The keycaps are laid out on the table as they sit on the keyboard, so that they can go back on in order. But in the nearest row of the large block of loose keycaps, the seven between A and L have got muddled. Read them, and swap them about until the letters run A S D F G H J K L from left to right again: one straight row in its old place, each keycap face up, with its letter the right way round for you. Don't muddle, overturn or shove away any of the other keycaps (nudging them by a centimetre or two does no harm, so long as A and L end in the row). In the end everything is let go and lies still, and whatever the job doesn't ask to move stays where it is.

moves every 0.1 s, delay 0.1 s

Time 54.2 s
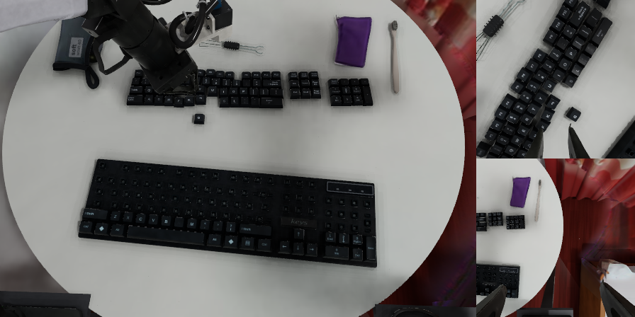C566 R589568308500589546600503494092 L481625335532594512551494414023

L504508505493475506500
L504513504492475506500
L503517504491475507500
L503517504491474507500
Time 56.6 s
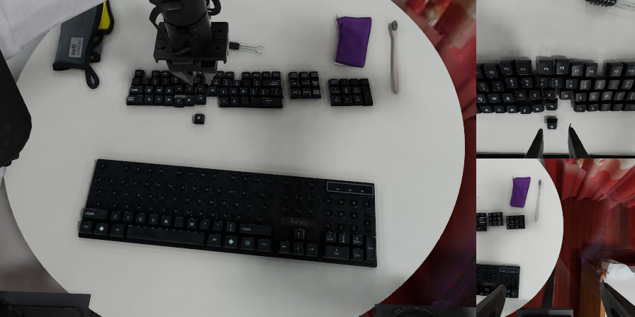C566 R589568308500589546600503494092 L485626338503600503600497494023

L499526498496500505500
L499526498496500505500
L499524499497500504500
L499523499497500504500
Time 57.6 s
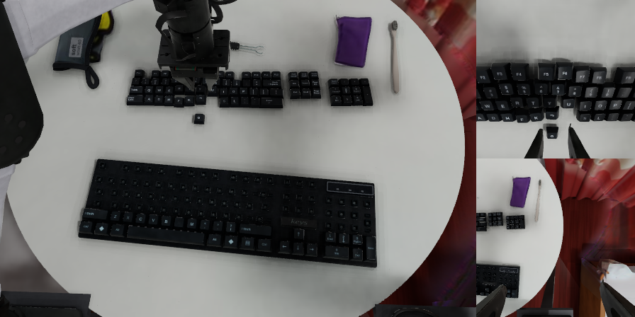C566 R589568308500589546600503494092 L485631338501600500600499495023

L499505498
hold
hold
hold
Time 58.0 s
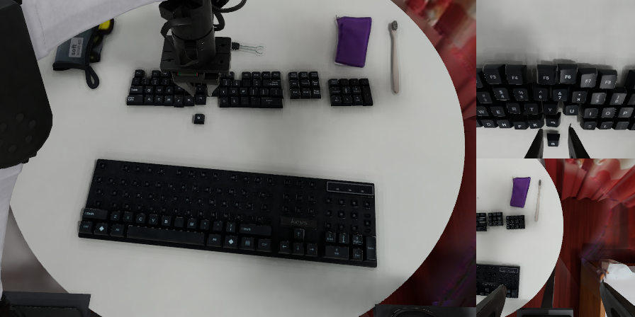C566 R589568308500589546600503494092 L484634337499600499600501495023

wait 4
L501500501
L501502501
L501504500
L500506500
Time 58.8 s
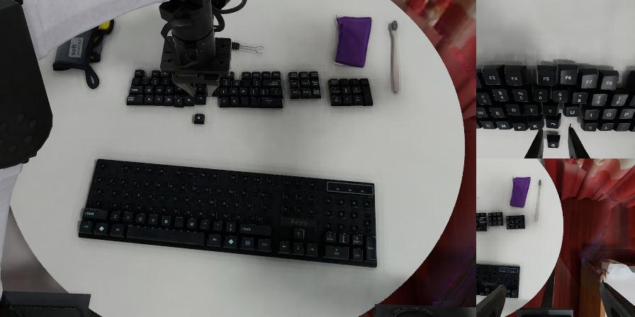C566 R589568308500589546600503494092 L485634337499600499600501495023

L499505499
L500503500
L500503499
hold
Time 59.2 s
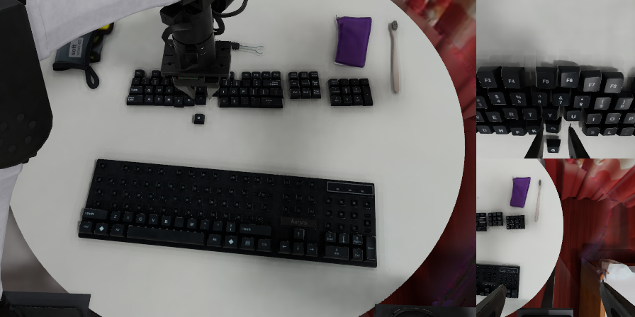C566 R589568308500589546600503494092 L484636337499600499600501495023

L500502500
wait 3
L500503500
L500505500
L500507500
L499507499
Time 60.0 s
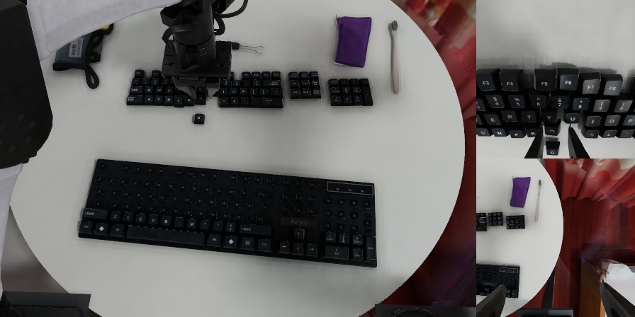C566 R589568308500589546600503494092 L485636337499600500600501495023

L499506499
L499505498
L499505499
L499504499
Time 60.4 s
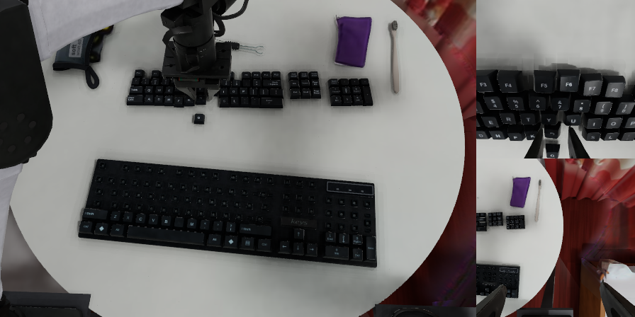C566 R589568308500589546600503494092 L485637337499600500600501495023

L499504499
L499503499
hold
hold
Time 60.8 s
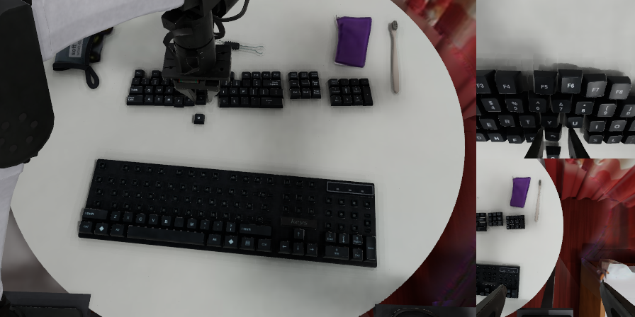C566 R589568308500589546600503494092 L484638337498600499600501494023

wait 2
L500500500500499500495
L500500500500499500495
L500500500500499500494
L500500500500500500494
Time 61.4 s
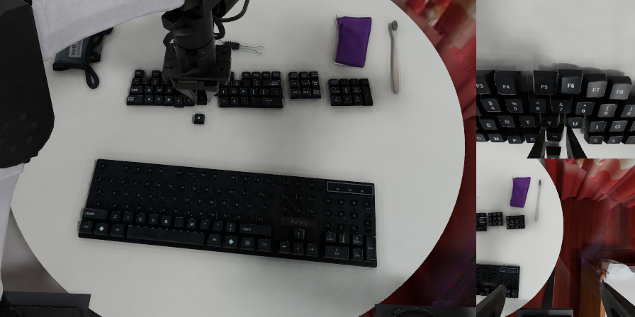C566 R589568308500589546600503494092 L484638337498600499600501494018

L500500500500500500494
L500500500500500500494
L500500500500500500495
L500500500500500500495
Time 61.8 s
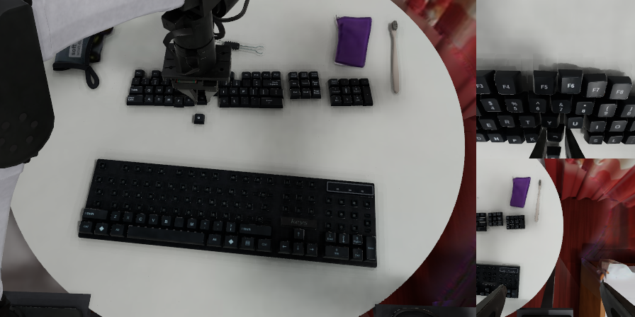C566 R589568308500589546600503494092 L484638337498600499600501494016

L501497501501500500507
L501494501502500499500
L502489502503500498500
L502484503503500498500
L502477503505500497500
L503470504506500496500
L503464504506500496500
L503459504506500496500
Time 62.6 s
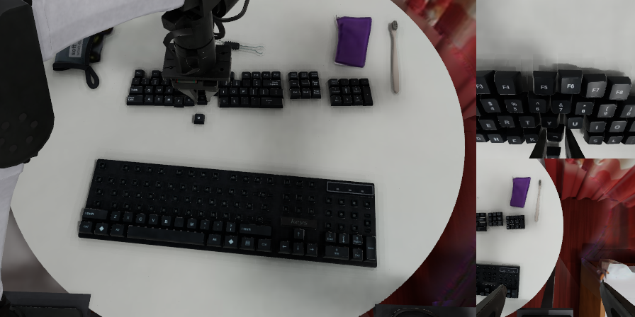C566 R589568308500589546600503494092 L484638337499600499600501494016

L504460505507503496500
L506462507507506495500
L507464508507510495500
L507465507507513496500
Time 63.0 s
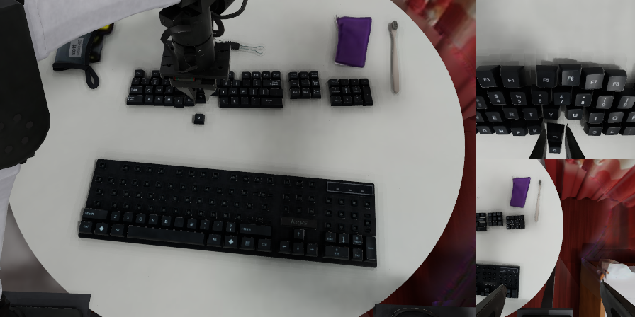C566 R589568308500589546600503494092 L484636337498600499600501492016

L507465507507515496500
L507466506507517496500
L508466506507519496500
L508467506507520496500
